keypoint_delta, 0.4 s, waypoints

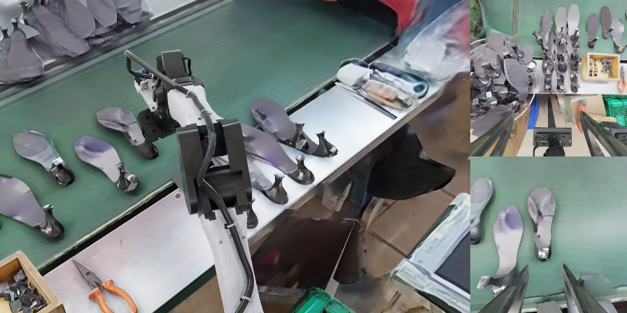R -165 790 904, -39 78 49, 80 1 61, 46. L -507 539 158, -33 87 36, 71 -2 70, 92. Camera 878, 1 69 72, 100 -1 0

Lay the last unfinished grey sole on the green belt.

R636452497522504525545503503 L500500500500500500500500500
